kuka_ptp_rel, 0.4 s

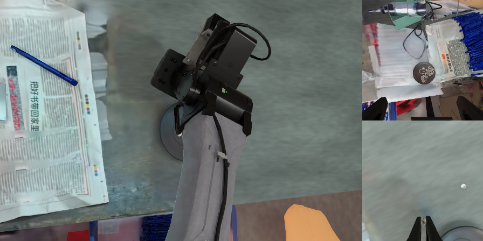R joints -15 138 118 -43 1 0, 553 -401 53, 42 -12 -90, -27 -96 0, 8. L joints 12 77 99 -85 6 11, 276 295 309, 45 0 -90, 0 -100 0, 92. Camera 333 -144 715, 19 -38 -91, 10 -91 40

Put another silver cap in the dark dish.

R: PTP_REL {A1 -2.75, A2 -6.79, A3 -8.63, A4 -0.12, A5 0.53, A6 1.43}
R: GRIP(0.0)
